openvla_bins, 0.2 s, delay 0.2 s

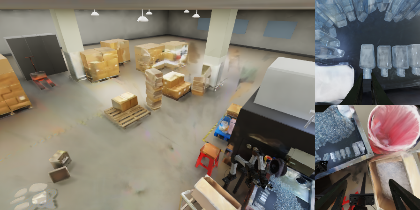R 1125 964 1773, 19 98 11, -91 22 -36, 92. L 1439 1124 2004, 32 93 15, -76 35 -55, 18. Camera 2077, 0 -84 -54

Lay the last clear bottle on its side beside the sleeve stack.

128 128 128 128 128 128 255 126 131 130 133 125 130 39
